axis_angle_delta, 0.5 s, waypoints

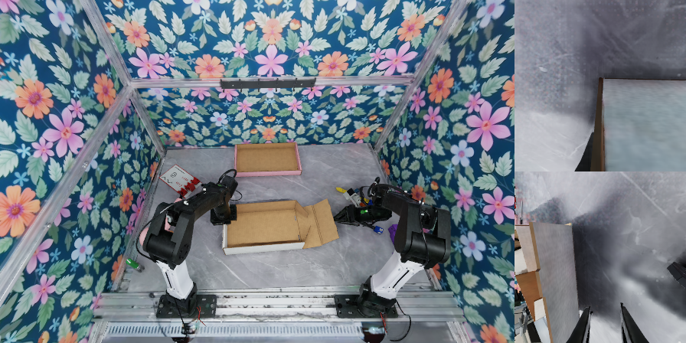R 304 -270 48, 14 71 -69, 6 -70 -71, 29. L 301 197 25, 1 0 -100, 9 -100 0, 10. Camera -107 50 910, 61 1 -79, 0 -100 -2

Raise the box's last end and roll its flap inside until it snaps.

right position: -0.3 1.5 0.4; rotation: 0.05 -0.36 -0.93 1.0; gripper: 2.9
left position: 0.0 0.0 -1.2; rotation: 0.65 -0.69 0.32 0.6; gripper: 0.0
